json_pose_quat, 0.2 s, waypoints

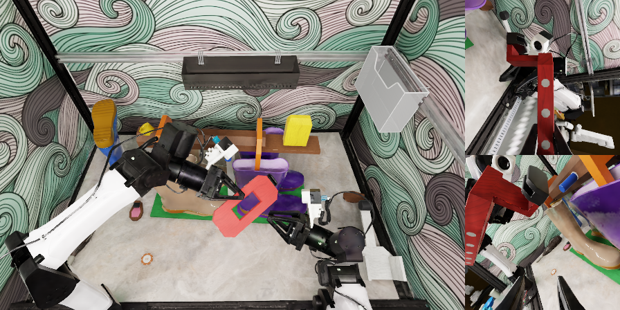R 190 -152 254, 41 90 12, 71 -24 -67, 35. L 192 -62 361, -22 -90 -38, -44 -26 86, 14. Camera -127 -56 888, 64 1 -77, 0 -100 -1
{"right": {"position": [0.190, -0.152, 0.254], "rotation": [0.603, -0.651, -0.134, -0.440], "gripper": 0.035}, "left": {"position": [0.192, -0.062, 0.361], "rotation": [0.556, 0.792, -0.248, 0.038], "gripper": 0.014}}

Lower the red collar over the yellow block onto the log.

{"right": {"position": [0.201, -0.159, 0.272], "rotation": [0.659, -0.605, -0.033, -0.446], "gripper": 0.036}, "left": {"gripper": 0.000}}
